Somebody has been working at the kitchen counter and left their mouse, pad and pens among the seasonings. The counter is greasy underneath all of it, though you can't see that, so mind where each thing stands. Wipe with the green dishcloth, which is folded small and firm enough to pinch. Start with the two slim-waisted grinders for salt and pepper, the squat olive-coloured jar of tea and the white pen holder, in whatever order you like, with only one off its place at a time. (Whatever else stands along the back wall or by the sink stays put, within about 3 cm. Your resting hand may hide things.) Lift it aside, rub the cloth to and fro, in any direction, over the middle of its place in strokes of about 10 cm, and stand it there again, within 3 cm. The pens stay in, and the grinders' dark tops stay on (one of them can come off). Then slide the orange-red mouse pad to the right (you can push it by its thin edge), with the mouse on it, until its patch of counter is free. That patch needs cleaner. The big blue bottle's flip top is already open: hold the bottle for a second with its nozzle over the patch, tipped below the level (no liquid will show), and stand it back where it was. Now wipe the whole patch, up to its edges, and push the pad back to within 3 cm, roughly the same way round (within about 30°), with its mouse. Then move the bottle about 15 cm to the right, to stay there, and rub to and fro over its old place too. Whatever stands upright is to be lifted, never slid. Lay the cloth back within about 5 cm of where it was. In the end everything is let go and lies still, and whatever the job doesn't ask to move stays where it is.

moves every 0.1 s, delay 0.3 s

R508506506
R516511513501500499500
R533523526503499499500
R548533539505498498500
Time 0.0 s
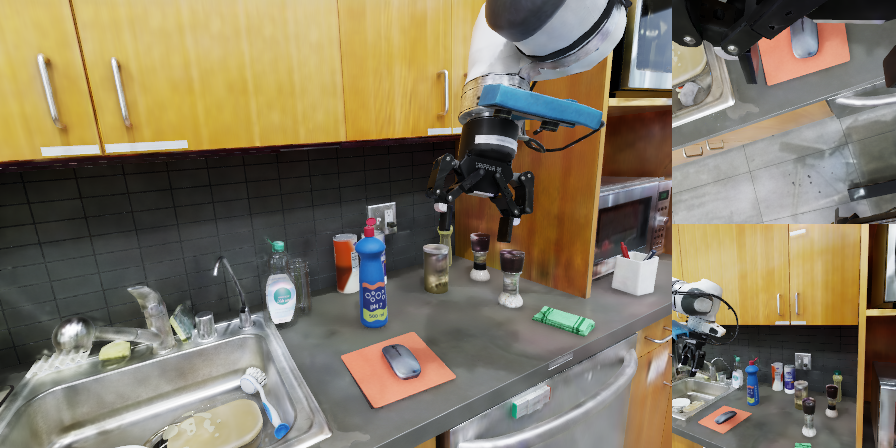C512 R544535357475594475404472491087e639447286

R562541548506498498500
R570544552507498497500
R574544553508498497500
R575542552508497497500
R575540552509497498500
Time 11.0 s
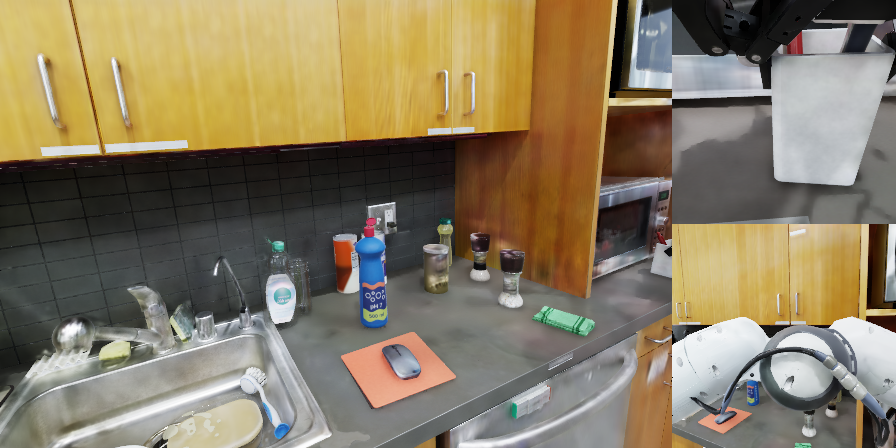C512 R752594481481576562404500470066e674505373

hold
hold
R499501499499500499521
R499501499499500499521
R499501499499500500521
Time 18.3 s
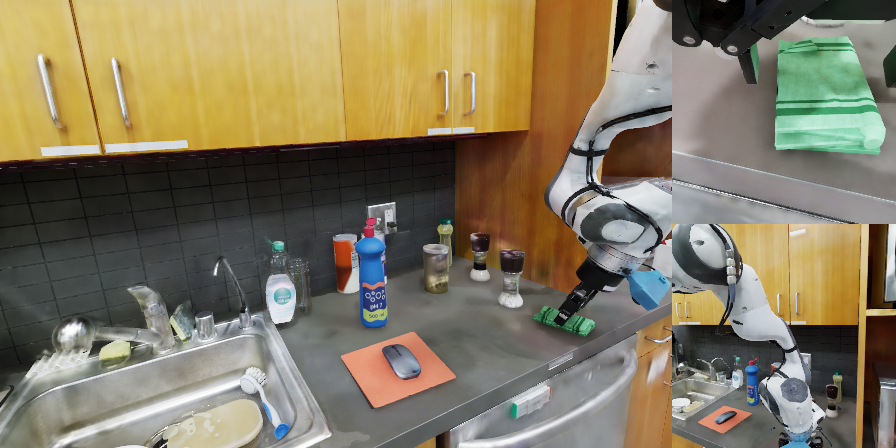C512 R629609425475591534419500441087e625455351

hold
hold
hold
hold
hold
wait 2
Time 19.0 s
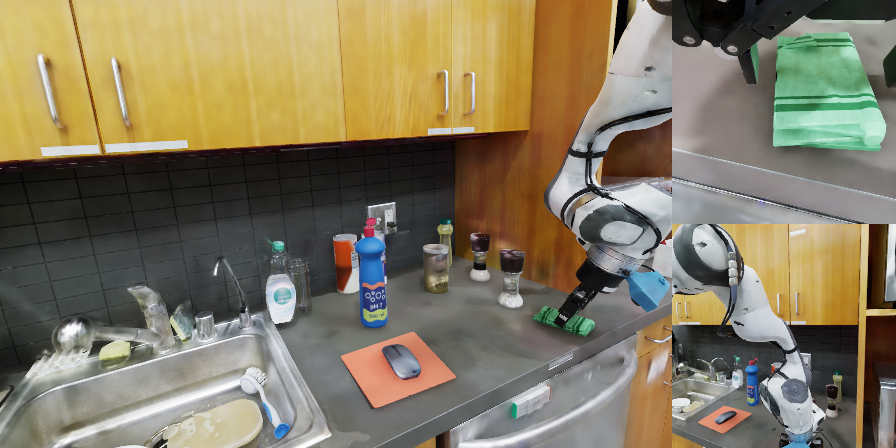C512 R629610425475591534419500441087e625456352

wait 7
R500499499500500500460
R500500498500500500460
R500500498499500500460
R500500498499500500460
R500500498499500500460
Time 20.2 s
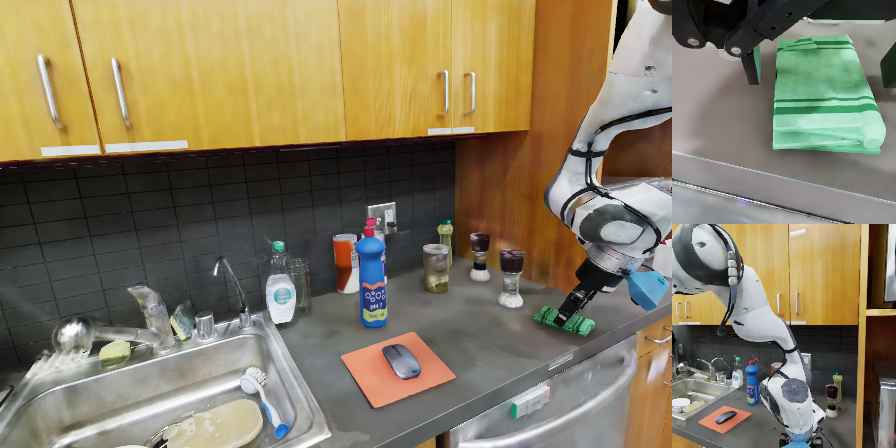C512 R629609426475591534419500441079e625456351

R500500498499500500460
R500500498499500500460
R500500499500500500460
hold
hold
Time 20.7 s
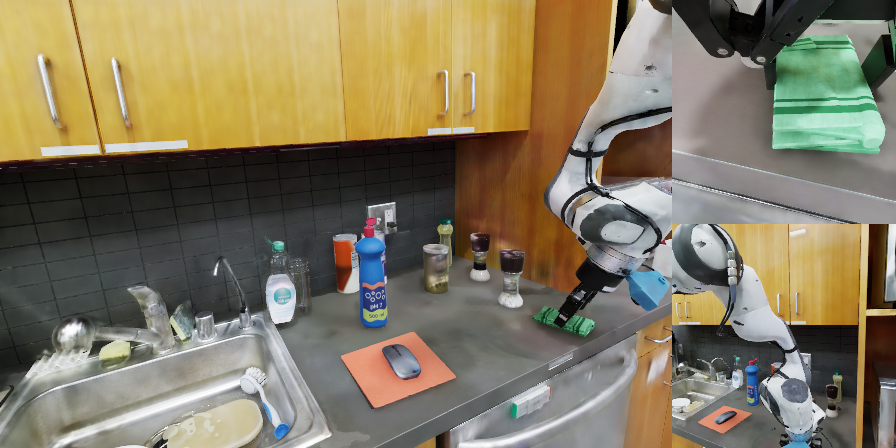C512 R629609425475591534420500441062e625456351

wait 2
R500494500
R500487500
R500481501
R501476501
R512478502
R523482502499501499490
R544487505
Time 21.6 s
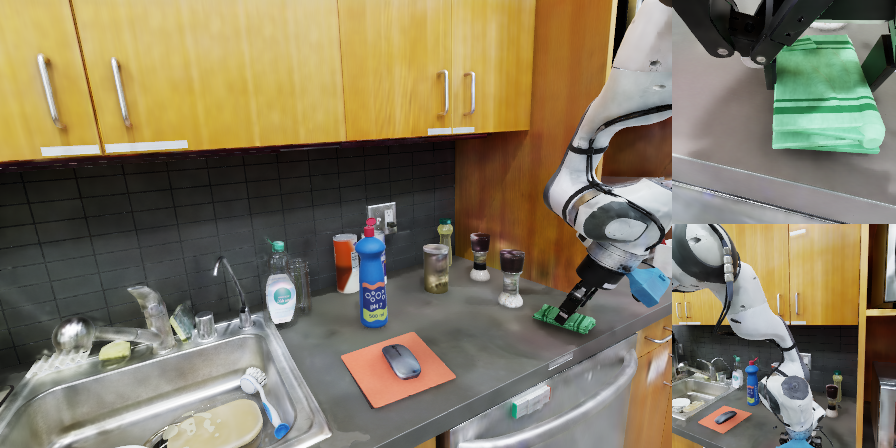C512 R629607425475591534420500440062e625454349

R560491508498502499490
R576494513
R587495517499501499490
R591497526500498500490
R592500532500496500490
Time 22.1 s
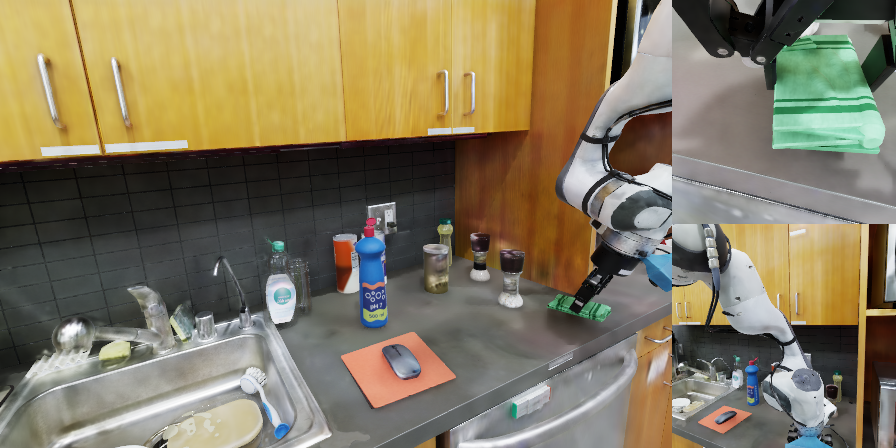C512 R638601426476592533420500440062e628452344

R589505541500493500490
R587510548500491500490
R572515556500490500490
R558519562500490500490
R539524563500492499490
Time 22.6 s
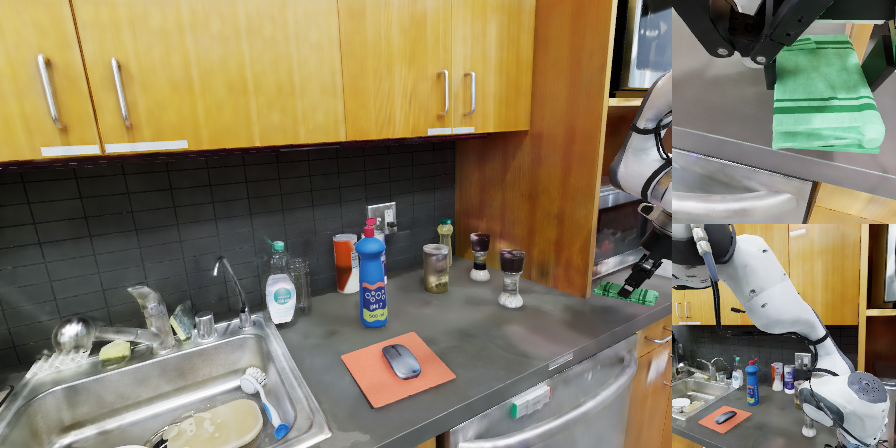C512 R673597431475591532421500439062e638455348

R524527561500494499490
R514533546500496499490
R508538532
R506537520
R505534514
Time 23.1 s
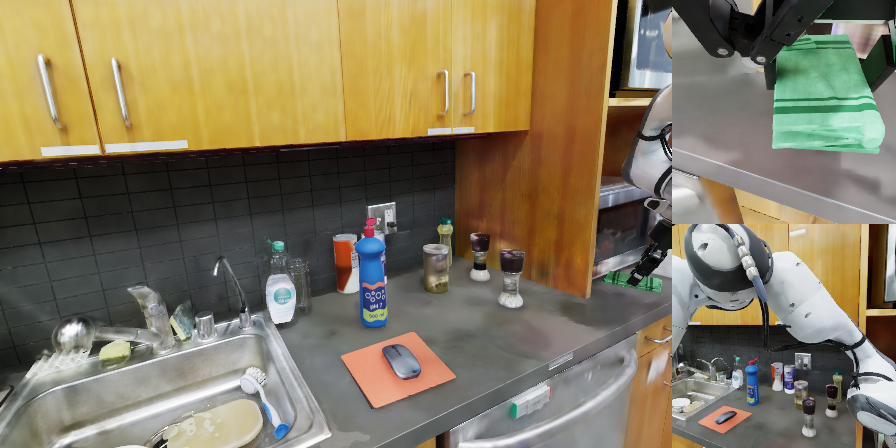C512 R690598448472591531426500433062e644465361

R506524513
R505517513
R505511514503500501490
R504509513503500501490
R503509513503500501490
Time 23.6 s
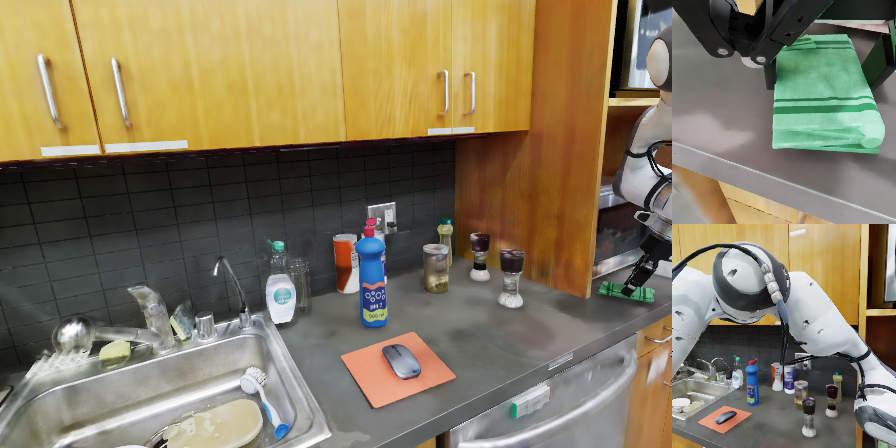C512 R690607451472592528427499432062e646472367

R502509512503500501490
R503509510
R503508506
R503505504
R501502501
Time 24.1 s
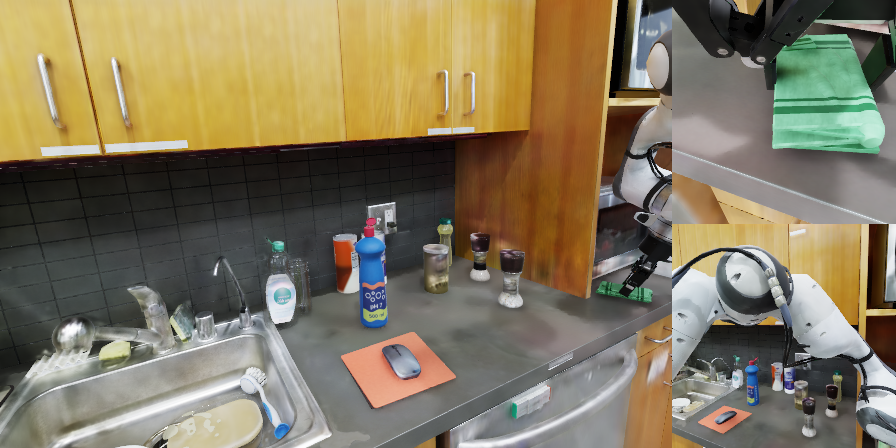C512 R691608453471591530427499432062e647473368

R500502500
R499502499
R499502499
R499502499
R510502503
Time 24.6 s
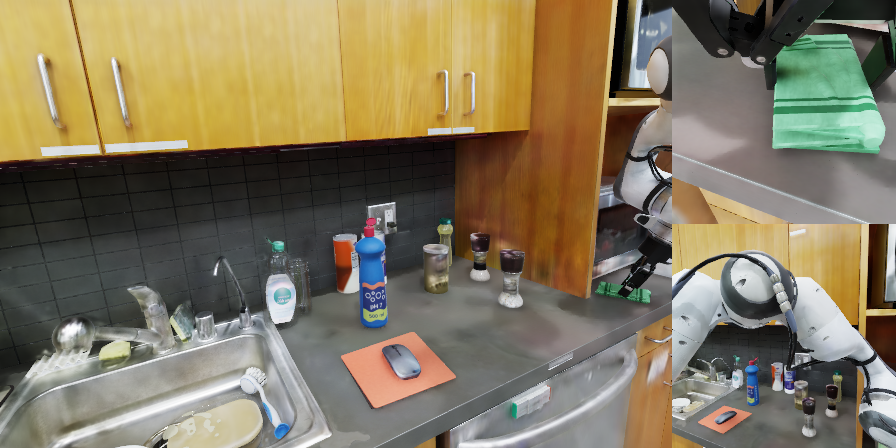C512 R692609455471591531427500432062e649475369

R520502508
R533502513
R543502516
R538504513
R541505513
R543505514497498500490
R536506512496498499490
R536505511496499499490
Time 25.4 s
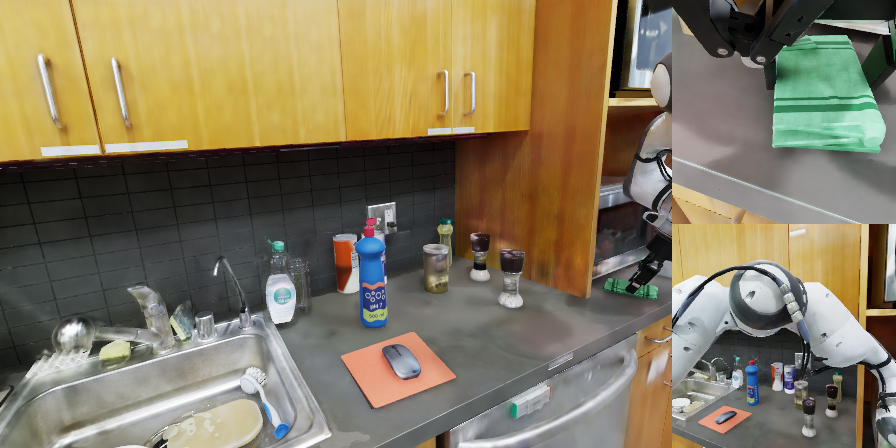C512 R702609460471590534426502433062e653480371

R536506510495500499490
R516507501495500499490
R497505492494500500490
R477503482494500499490
R463503475494500499490
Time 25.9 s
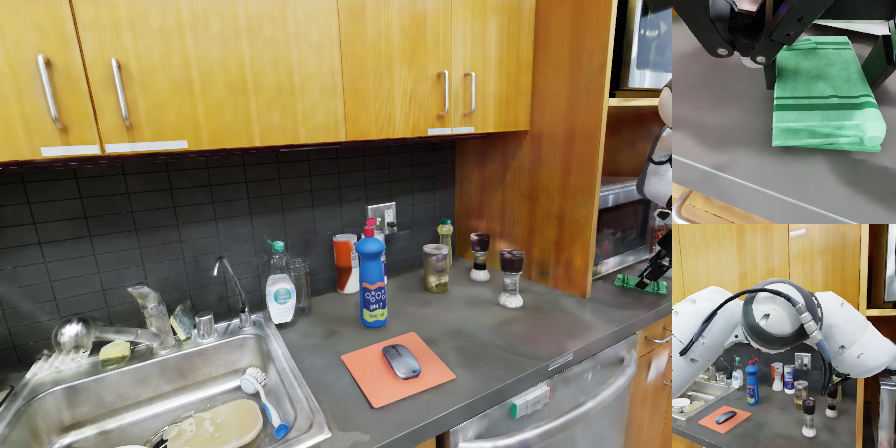C512 R714609465471589535427503432062e659487373

R458502473494500499490
R450501468495500499490
R446502465495500500490
R451500465496500500490
R451500464496500501490
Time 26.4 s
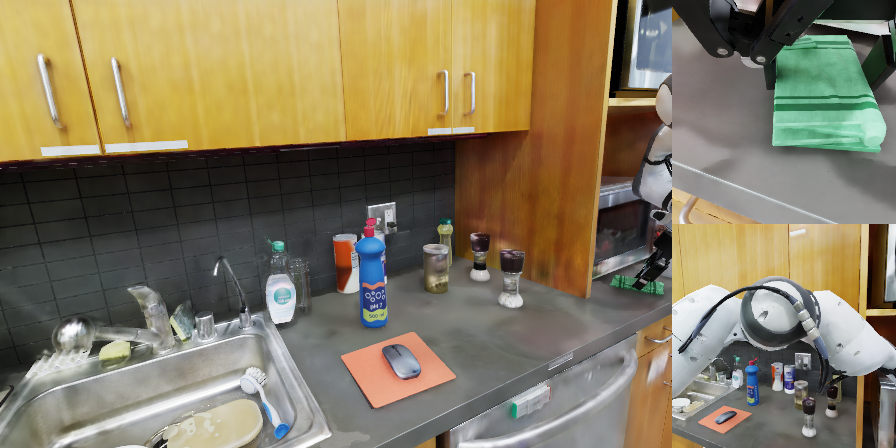C512 R709609464471590534427503432062e657485373

R453497464497500501490
R475498474
R496498484
R518496496
R533496503
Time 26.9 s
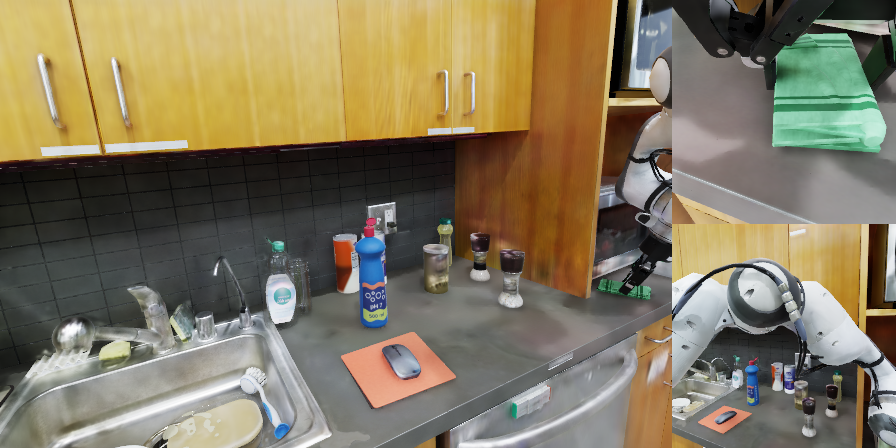C512 R696610459472590532427501432062e651478371

R537497507
R542498511
R544499515497498500490
R538500514497498500490
R537500515496499500490
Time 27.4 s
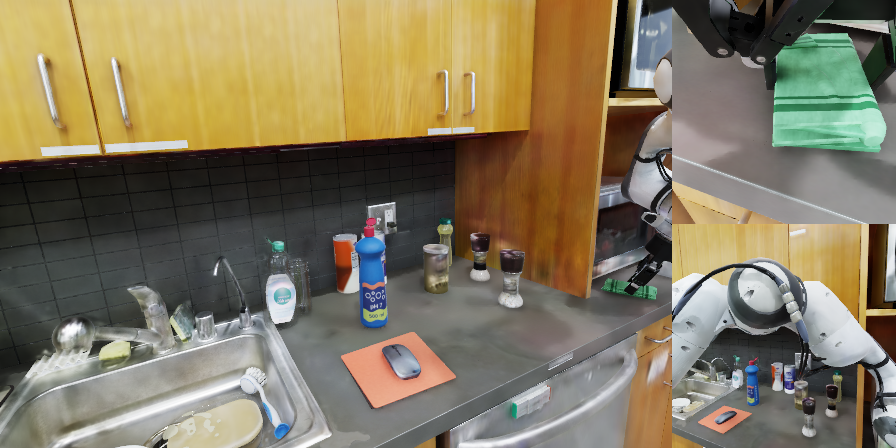C512 R701610459472590533426502433062e653479371

R537501514496500500490
R517502504495500500490
R496503494495500500490
R475504484495500500490
R461503477495500499490
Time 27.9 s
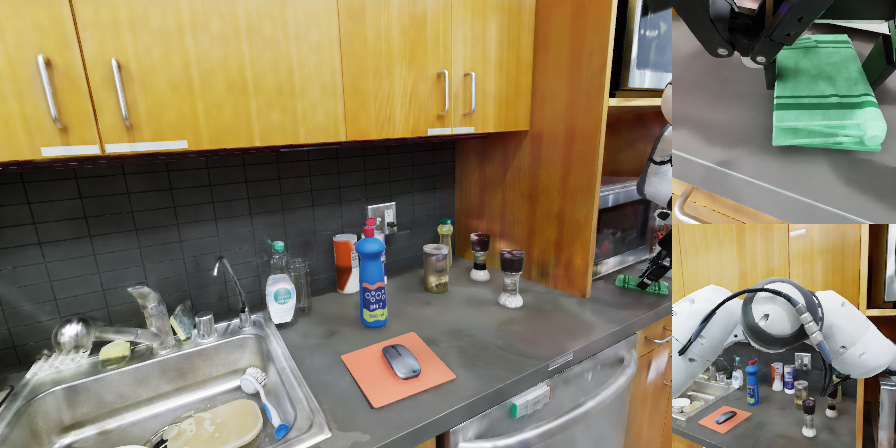C512 R714610465471589534427503432062e659486373

R457502474495500499490
R449500469495500500490
R442499463495500500490e472460484
R436498460495500500490e469456482
R434498458496500500490
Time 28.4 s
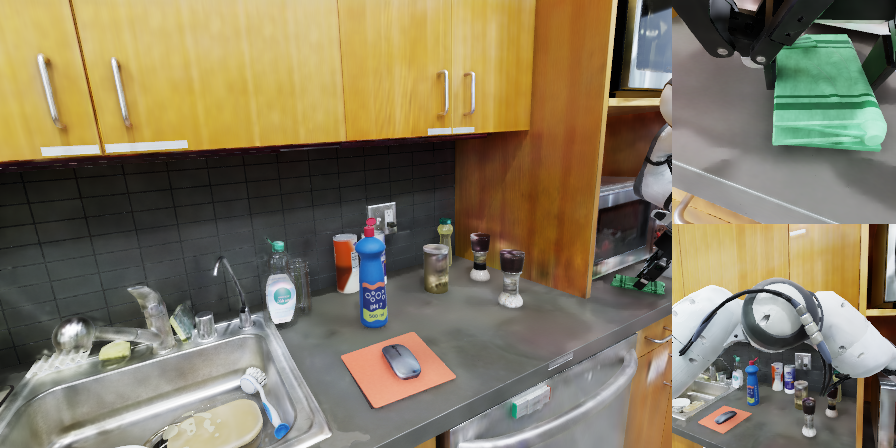C512 R711610465471589534427502432062e659486373

R442498460496500500490
R471499471
R492499476e494486491
R505499482
R521498493
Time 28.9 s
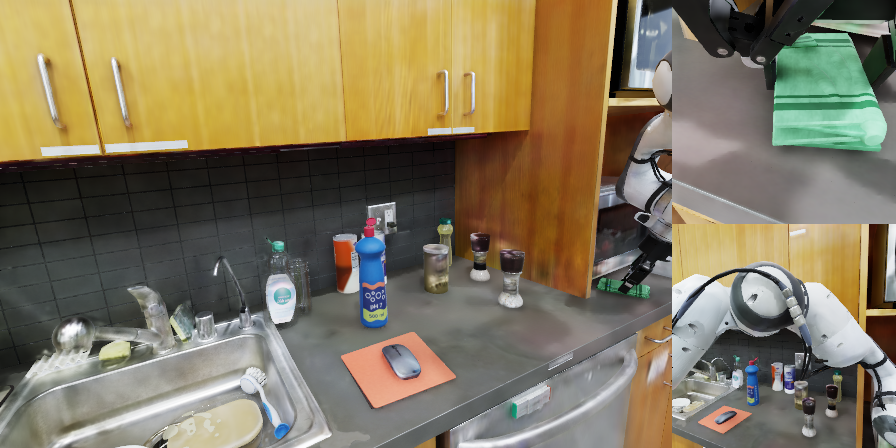C512 R697610461471590533427501432062e653479371

R528498498
R538498505
R543500510497498500490
R539501512497498500490
R538502513497498500490
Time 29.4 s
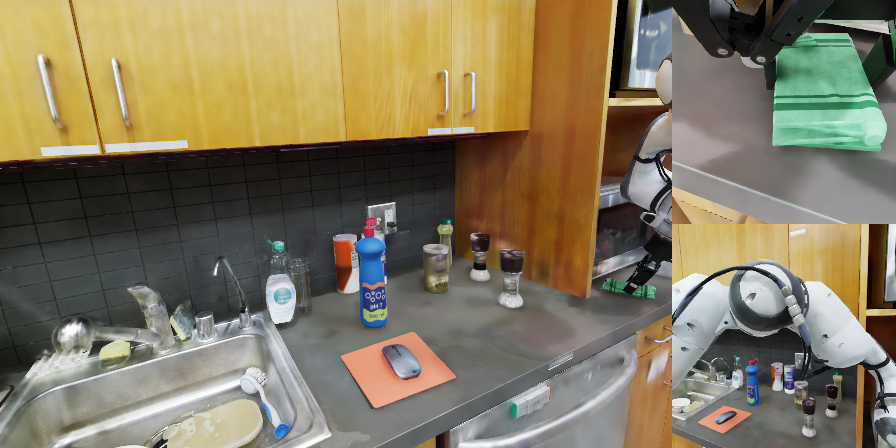C512 R701610460472590533426501433062e654480371

R537502514496499500490
R517504504496499500490
R497504494495500500490
R476504484495500499490
R462504477495500499490
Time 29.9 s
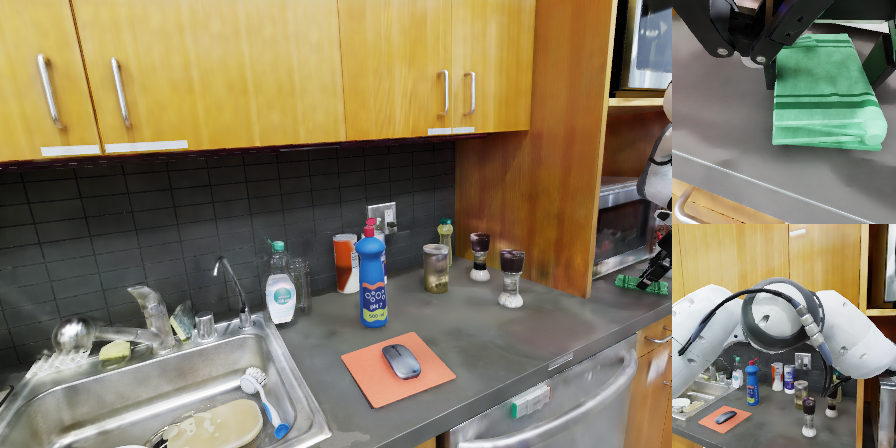C512 R714610465471589534427502432062e660486373

R457504474495500499490
R452503470495500500490
R449502466495500500490e477465486
R442502462495500500490e474461484
R444502463496500500490
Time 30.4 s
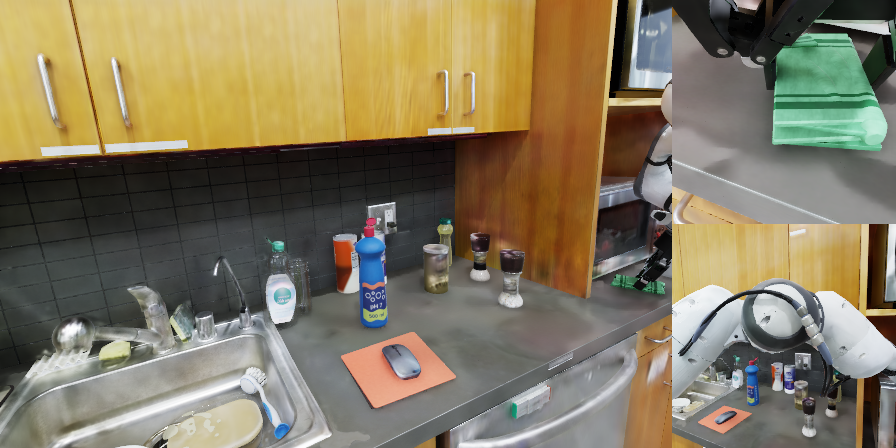C512 R711610465471589534427502431062e659486373

R459503468496500500490
R470501471497500500490
R475499470497500500490e487479488
R472499469496500500490
R474499472496499500490
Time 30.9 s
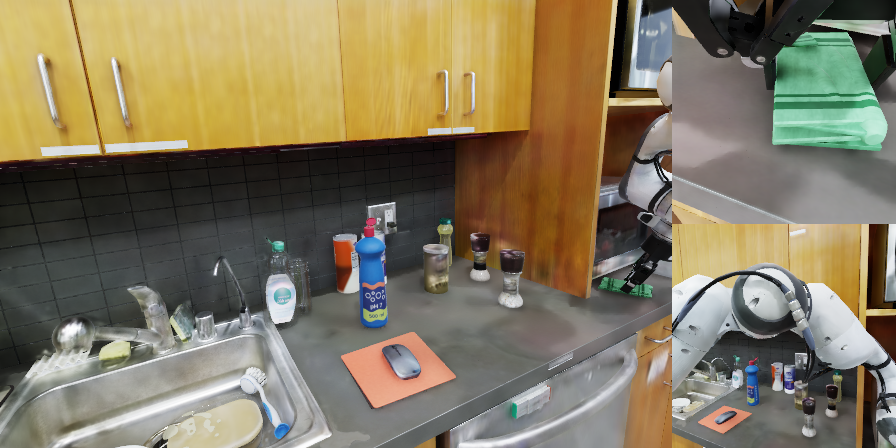C512 R700610462471590533427502432062e654480371

R477496476
R480497479
R482497480
R485496482
R488496484
